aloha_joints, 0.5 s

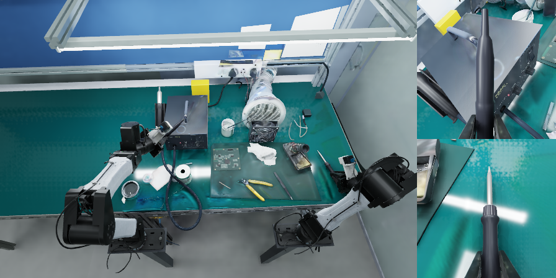R joints -64 105 43 -18 -50 -76, 241 -510 15, 73 24 -64, 29 -96 -4, 19. L joints -3 75 40 0 28 43, 366 211 165, 69 -51 -51, -71 -60 -36, 20. Camera -174 37 943, 56 0 -83, -3 -100 -1
[-0.052, 1.317, 0.699, 0.001, 0.490, 0.756, 0.21, -1.120, 1.838, 0.744, -0.321, -0.865, -1.325, 0.20]

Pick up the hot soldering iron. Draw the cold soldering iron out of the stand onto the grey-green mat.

[-0.245, 1.322, 0.629, 0.290, 0.463, 0.766, 0.00, -1.120, 1.875, 0.751, -0.289, -0.912, -1.342, 0.00]
